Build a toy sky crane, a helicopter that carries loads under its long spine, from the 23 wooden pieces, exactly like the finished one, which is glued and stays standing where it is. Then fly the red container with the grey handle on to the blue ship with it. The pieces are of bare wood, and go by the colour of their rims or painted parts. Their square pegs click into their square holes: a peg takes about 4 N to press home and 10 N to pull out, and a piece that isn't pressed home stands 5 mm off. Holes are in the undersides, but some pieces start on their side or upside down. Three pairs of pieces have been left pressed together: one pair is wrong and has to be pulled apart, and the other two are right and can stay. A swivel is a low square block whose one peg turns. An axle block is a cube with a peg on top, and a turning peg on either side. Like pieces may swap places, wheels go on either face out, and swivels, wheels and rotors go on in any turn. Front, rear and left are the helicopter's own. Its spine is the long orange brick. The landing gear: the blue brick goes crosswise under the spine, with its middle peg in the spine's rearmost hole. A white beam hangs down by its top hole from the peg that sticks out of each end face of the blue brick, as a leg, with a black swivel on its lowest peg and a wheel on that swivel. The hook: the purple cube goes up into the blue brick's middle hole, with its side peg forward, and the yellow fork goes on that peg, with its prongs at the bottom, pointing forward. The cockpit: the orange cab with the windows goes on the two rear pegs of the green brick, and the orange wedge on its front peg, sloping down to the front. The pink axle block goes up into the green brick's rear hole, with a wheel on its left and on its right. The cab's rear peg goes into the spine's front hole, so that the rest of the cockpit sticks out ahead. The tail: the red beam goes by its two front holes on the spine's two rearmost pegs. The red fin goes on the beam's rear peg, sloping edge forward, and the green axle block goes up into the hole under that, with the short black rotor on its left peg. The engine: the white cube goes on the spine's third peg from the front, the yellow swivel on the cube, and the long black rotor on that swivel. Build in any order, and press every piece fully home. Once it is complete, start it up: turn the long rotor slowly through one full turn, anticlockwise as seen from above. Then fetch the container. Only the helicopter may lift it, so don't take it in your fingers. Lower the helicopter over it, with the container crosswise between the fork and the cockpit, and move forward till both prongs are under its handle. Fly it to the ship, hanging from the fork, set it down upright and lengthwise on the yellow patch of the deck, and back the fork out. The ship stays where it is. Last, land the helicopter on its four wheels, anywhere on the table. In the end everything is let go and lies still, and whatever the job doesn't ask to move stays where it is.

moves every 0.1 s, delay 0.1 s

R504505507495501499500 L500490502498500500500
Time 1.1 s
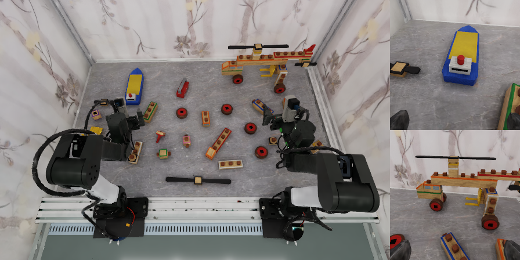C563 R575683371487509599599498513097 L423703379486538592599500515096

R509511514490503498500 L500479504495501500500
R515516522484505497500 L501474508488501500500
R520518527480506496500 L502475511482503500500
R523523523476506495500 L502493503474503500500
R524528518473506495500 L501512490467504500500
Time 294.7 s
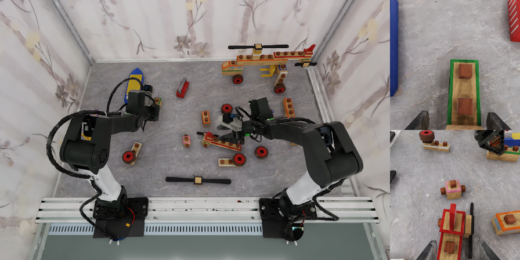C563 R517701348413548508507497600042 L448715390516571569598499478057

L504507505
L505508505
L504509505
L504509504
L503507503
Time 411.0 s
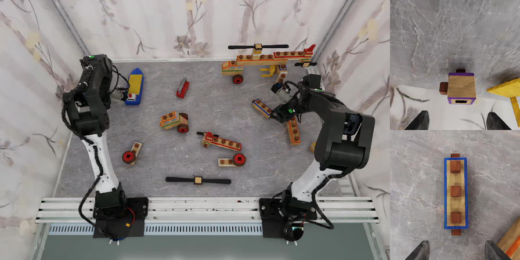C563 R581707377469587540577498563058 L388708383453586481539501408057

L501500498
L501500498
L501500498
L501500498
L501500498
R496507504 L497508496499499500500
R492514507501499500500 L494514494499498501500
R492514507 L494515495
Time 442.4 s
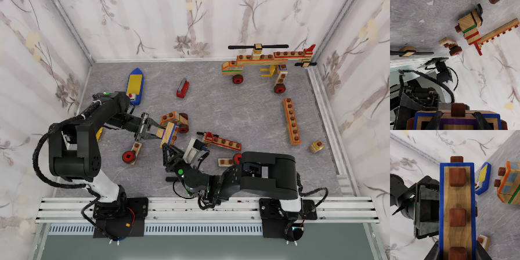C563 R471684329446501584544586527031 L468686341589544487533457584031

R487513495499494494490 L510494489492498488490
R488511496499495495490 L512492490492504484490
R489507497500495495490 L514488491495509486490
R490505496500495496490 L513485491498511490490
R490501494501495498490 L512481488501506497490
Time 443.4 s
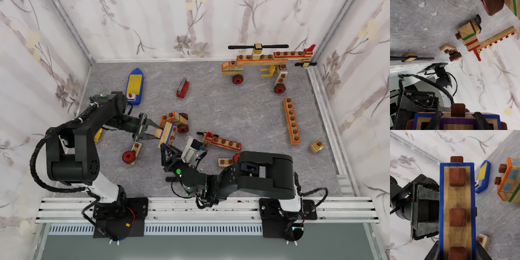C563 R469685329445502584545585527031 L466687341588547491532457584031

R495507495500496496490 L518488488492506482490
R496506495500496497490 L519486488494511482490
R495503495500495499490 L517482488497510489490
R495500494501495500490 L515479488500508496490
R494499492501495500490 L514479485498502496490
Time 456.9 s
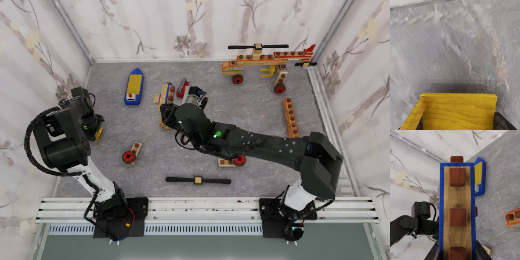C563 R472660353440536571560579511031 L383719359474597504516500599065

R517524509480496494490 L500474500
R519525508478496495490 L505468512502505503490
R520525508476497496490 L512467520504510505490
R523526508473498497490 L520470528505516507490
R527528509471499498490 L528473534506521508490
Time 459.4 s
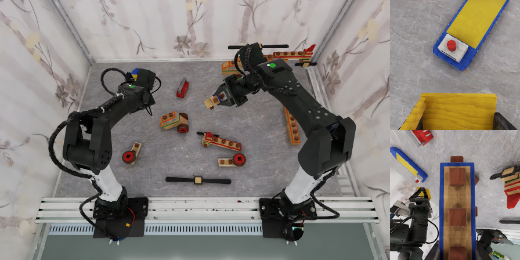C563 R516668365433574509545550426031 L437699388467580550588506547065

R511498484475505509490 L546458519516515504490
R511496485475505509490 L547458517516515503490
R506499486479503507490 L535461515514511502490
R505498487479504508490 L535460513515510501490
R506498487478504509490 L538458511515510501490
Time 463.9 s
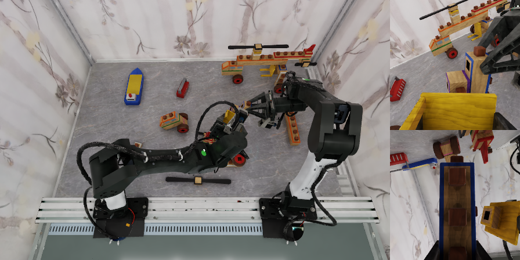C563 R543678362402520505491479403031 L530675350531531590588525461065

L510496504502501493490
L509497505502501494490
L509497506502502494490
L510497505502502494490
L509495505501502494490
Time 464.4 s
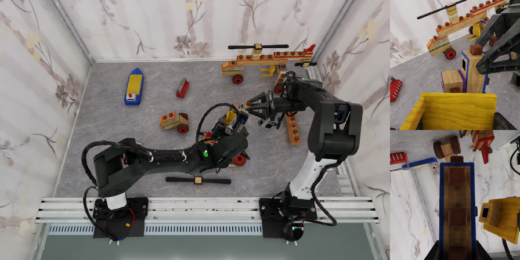C563 R543678362402520505491480402031 L532677350532529590589524461065

L508494504501502494490
L508492503501502494490
L508491502501502494490
L508492502501502494490
L508492502501502494490
L507492502501502495490
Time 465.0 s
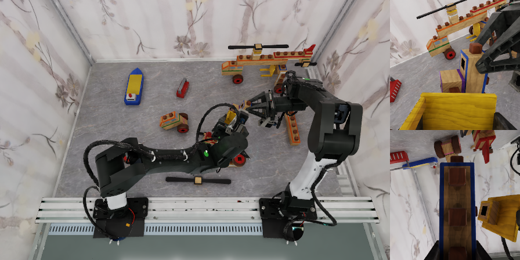C563 R543678363402520505491480402031 L532678351532529590589523461065

L505494501501502496490
L504495501
L503496500
L501498500
hold
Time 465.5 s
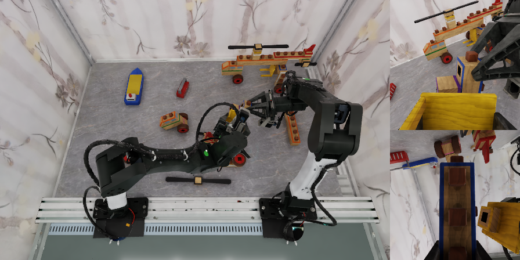C563 R543678363402520505491480402031 L534676351535527590589520459065

hold
L500502502
L501504504
L501504504
L501504504
L502502504499500501490
L502502505
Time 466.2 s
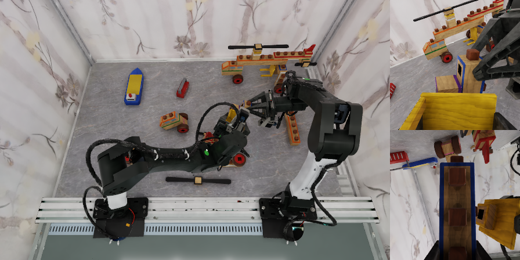C563 R543678363402520505491480402031 L534678352535527590589520459065

L502502505
L502502503
L502500501
L502498501
L502497500
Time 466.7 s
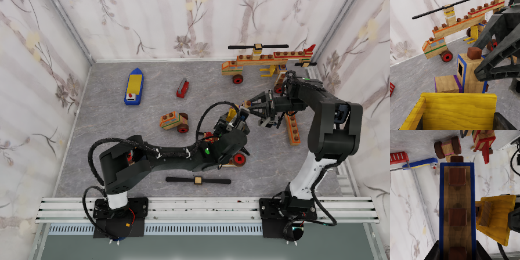C563 R543678363402520505491480402031 L534679354535528590589521459065

L501497500
hold
hold
hold
L500502500
L501504500
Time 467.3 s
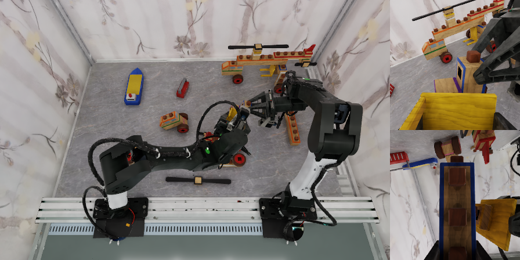C563 R543678363402520505491480402031 L534678354535527590589520459065

L502504500
L502505499
L502505499
L503505499
L503506499
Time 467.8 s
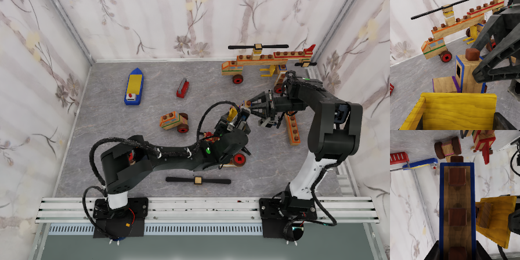C563 R543678363402521505491481402031 L535679354535528589589521459065

L504506499
R500498500 L503505500
R500498500 L502505501
R499498499 L502504500
R499498499 L501503500
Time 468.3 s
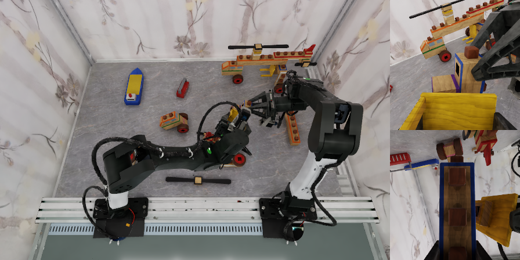C563 R544679363402521505490481402031 L535680354535528589589521459065

R499498499 L501503500
R499498499 L500503500
R499498499 L500503500
R499498499 L500503500
R499498499 L500503500
R499498499 L500503500
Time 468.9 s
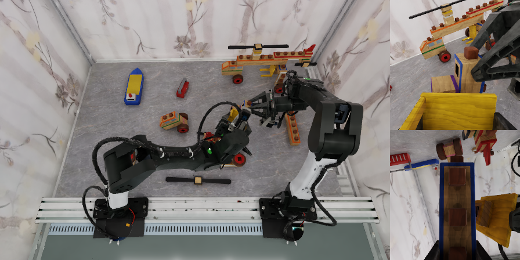C563 R544679363402521505490481402031 L536680354535528590589520459065

R499498499 L500503499
R499498499 L500503499
R499498499 L499503499
R499498499 L500502499
R499498499 L499503499
R499499499 L500503500503499500490
R498499499 L500503501506497500490
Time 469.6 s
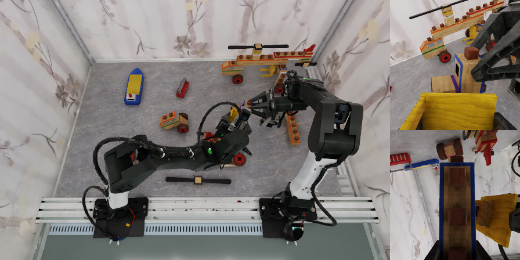C563 R544679363402521506490481402031 L536680354535527590589520459065

R498499499 L500503502510495501490
R498499499 L499502502512494501490
R498499498 L499502502515493501490
R498499498 L498501503517492501490
R498499498 L498500504518491501490
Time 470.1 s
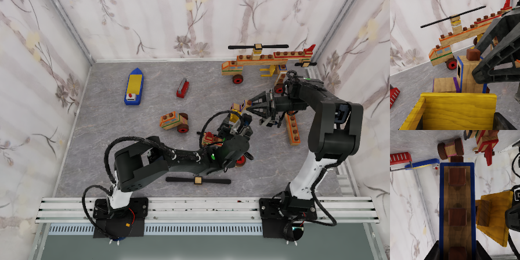C563 R544679364402521506490482402031 L536681355528514595592524470065

R498499498 L498500504519491502490
R497499494496499501490 L495501508513492503490
R495498490494499502490 L493502511507494504490
R495497489493499502490 L492502512502496505490
R495497488493499502490 L493503513500496505490
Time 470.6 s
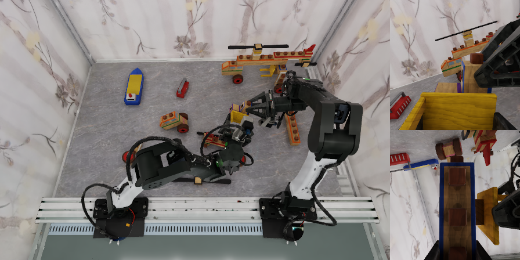C563 R543679363402521505491480402031 L536682356519496598594528483065

R496498490494499501490 L494503513497496504490
R497498490494499501490 L494503513494495504490
R497498490494499500490 L494504512495499504490
R497498490494499500490 L493504511497504503490
R496498490494499501490 L493505511502503503490
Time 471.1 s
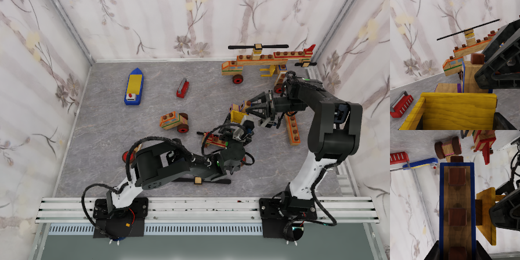C563 R543679363402520505491480402031 L536682356518497598594529484065

R496498490494499501490 L493505512506502502490
R497498491495499500490 L494504513506495503490
R497499491494499500490 L495505513504491504490
R497499491493500500490 L495504513497491505490
R497499490491500500490 L495503512491492505490
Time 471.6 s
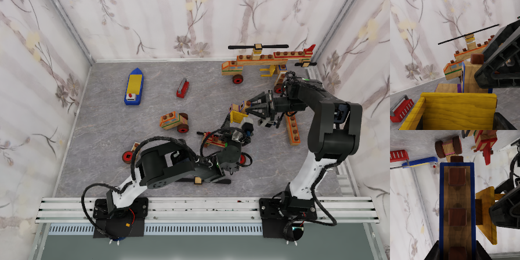C563 R543679363402520505492483402031 L536682356517492598595529486065

R497499490490500500490 L494503512490499504490
R497496490491500500490 L493501512490504503490
R497496490493499500490 L493502512497506502490
R497496491494499500490 L493503512502507502490
R497497492496499500490 L494503513502502502490
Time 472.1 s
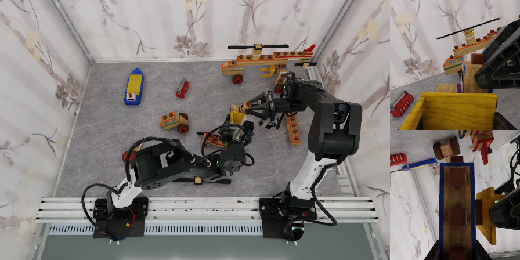C563 R543679362402520505491479403031 L536682355519497598594529482065

R497497492495499500490 L495503514501496503490
R499498496497500499490 L498501511500496503490
R501498499498500499490 L499500508500497502490
R502498500499500499490 L500498505
R503498503500501499490 L501497503500500501490
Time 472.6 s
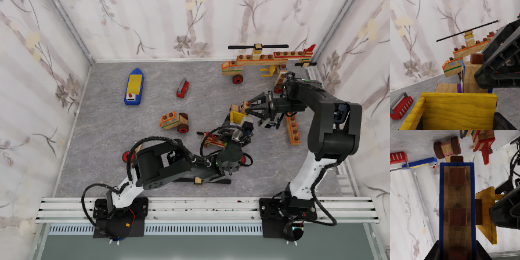C563 R543679362402519505491480402031 L536682356519495598594529483065

R503499503 L502497503
R504499505502501498490 L503496501
R505499507503501498490 L504495498500501500490
R505499508503501498490 L505495497
R505499508503501498490 L505495498
R505499508503501498490 L504495498
R505500508503501498490 L504495499
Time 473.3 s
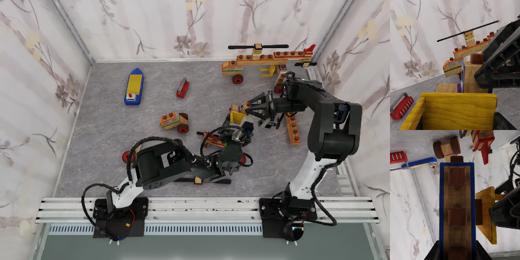C563 R543679362402519505492480402031 L536682356519495598594529484065

R505500508503501498490 L504496499
R505500508503501498490 L503496499
R505502507503501498490 L503497499
R505503507503501499490 L502498499
R504503506503501499490 L502499499
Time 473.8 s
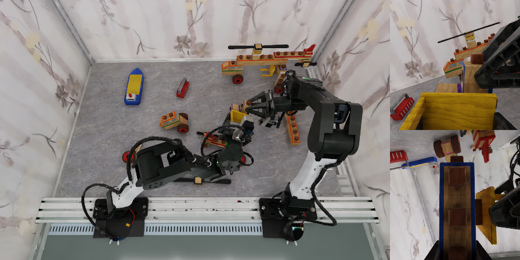C563 R543678363402520504492480402031 L536681356518495598594529484065

R502503505503501499490 L502499499
R502502504504501499490 L502498498
R502502504504501499490 L502498498
R502501503504500499490 L502498497
R502501502503500499490 L502498497
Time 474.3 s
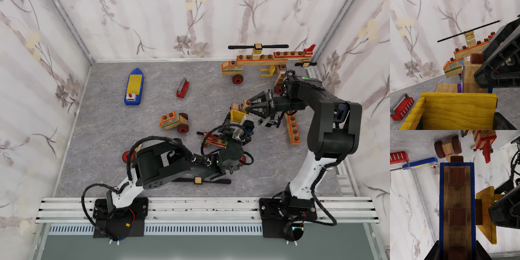C563 R543678363402520505491480402031 L536681357518496598594530484065

R502501501503500499490 L501498497
R502501501 L501498497
R502501501 L501498497
R502501501 L501498497
R502501501 L501498497
R502501501 L501498497
R502501501 L501498497
R501501501 L501498497
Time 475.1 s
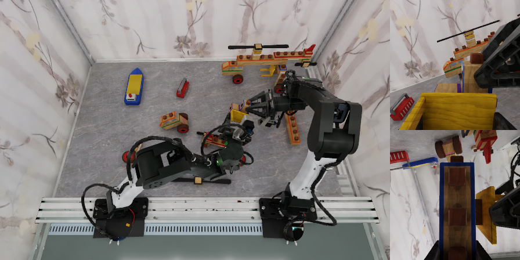C563 R543678363402520505491481402031 L536681357518496598594530484065

R501501501 L501498498
L500499499
R500501500500500500490 L499500500
R500501500500500500514
R500501500500500500512
R500500500500500500511
R497500497497499500500 L497500503
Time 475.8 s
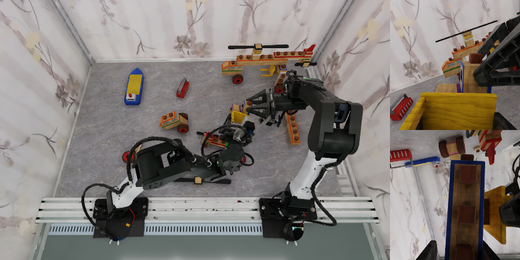C563 R544678364402520506490484402043 L536682356519496598594530483065

R496500496497499500500 L497500503
R496500496497499500500 L497499503
R497500497497499500500 L497499503
R497500497 L498499503
R498500497 L498499503
R498500498 L499499503
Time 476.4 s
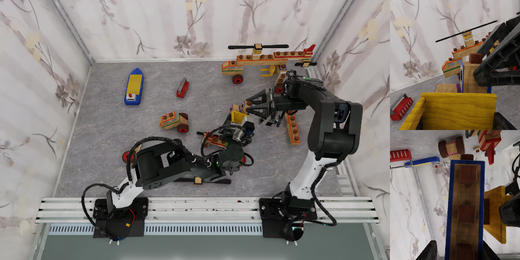C563 R544678364402520506491484402043 L536682356519496598594530483065

L499499503
L499499503
L499499503
L499499502
L499499502
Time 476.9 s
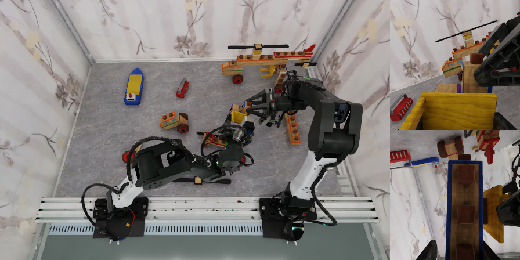C563 R544678364402520506491483402043 L536682356519496598594530483065

hold
R513498499
R526495498
R534506495
R539518490
R529529484502496498515 L487498511500494500490
R519536481506492496515 L476494521500491499490
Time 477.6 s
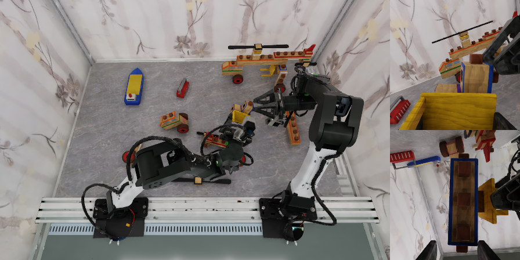C563 R553679364402519507489481402046 L537682356522496598593531481065

R500526476506487495508 L468493529500489499490
R488517473505484494500 L461491535500488499490
R484510472503483494500 L459488536500488499490
R487508476500486495500 L472489523500492499490
R489506477500486495500 L474490520500493499490
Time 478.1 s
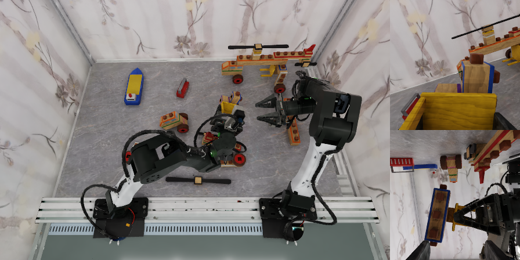C563 R554686362403524500499497400057 L526680367509496599595531493065

R489505477501486494500 L471493520500492500490
R487504476502484494500 L464494525500491501490
R490502479501487495500 L470495522500492501490
R491501479502487495500 L469492521500492500490
R492501478503486495500 L469491519500492500490
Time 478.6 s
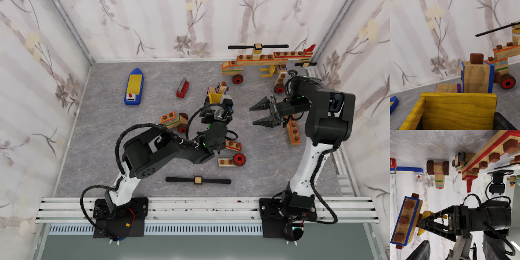C563 R550689358405530489513504401057 L514678377498495600595530504065

R490500477504484494500 L463490522500491500490
R492499480502487495500 L470492518500493500490
R493498479503487495500 L469494519499492501490
R493498478503486494500 L469496519499492501490
R492497476505484494500 L464496522499491502490
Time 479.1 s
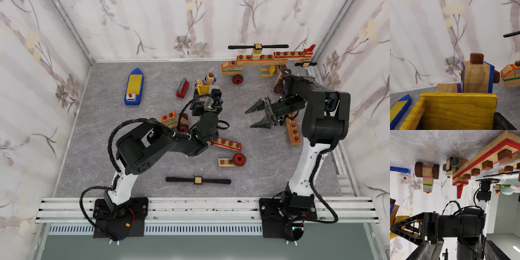C563 R546690355409535480525511404057 L504675383489495599595529512065

R494496479504487495500 L470496518499492502490
R495495479505487495500 L469497519499492502490
R496496479506486495500 L470496520499492502490
R494496478507483494500 L465495525499490502490
R496496481505486495500 L472495520499492502490
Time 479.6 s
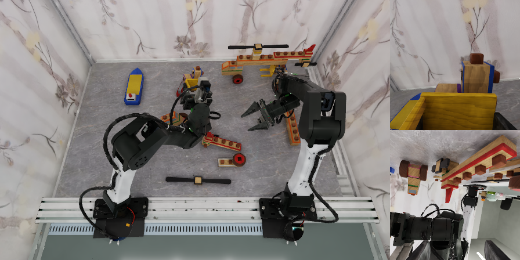C563 R543691352414541471539517410057 L492675391478495597593529523065

R497496480505486495500 L472494521499492501490
R497496479506485495500 L472494521499492501490
R496496477507483495500 L466493525499490501490
R497495480505486496500 L472494520499492501490
R499495480506486496500 L470496519499492501490
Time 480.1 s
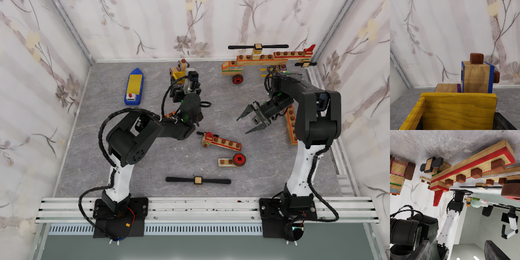C563 R540692349420547463553524419057 L479673400466495594590529534065

R499496480507485496500 L470498519498492501490
R498496479507483495500 L467497520498491501490
R496496477510480495500 L464497521499490501490
R496497476511477495500 L466499519498491501490
R497497476513475495500 L479502513498494501490
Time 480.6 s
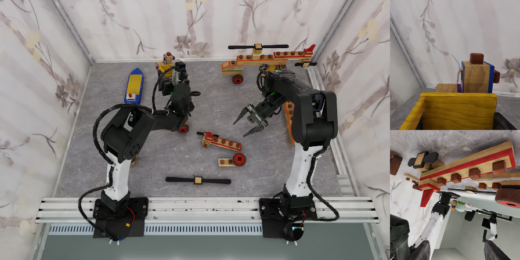C563 R537693345429554455566530431057 L466671406456495590585528544065

R498497477514474495500 L490504509498497501490
R500498477514474495500 L498505506
R501498477514474495500 L500505505
R502498479514474495500 L500505505
R502498481514474495500 L500505505
